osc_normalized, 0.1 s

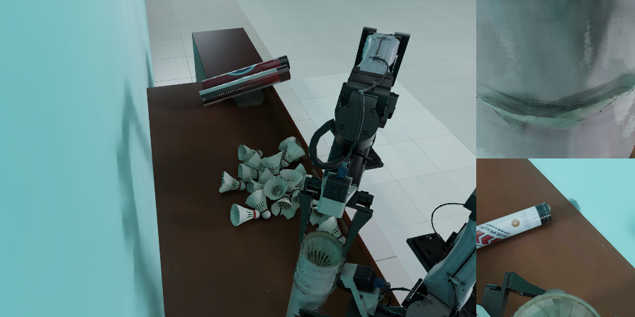R 353 244 409, 47 64 -61, 81 -59 -1, 63. L 344 246 252, 74 -67 -7, -67 -74 -2, 92. Camera 552 524 875, -17 -72 -68, -97 23 0

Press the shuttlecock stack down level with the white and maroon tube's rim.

[-0.040, -0.053, 0.020, 0.006, -0.001, 0.000, -0.86, -0.004, 0.007, 0.009, 0.006, -0.009, 0.003, -1.00]
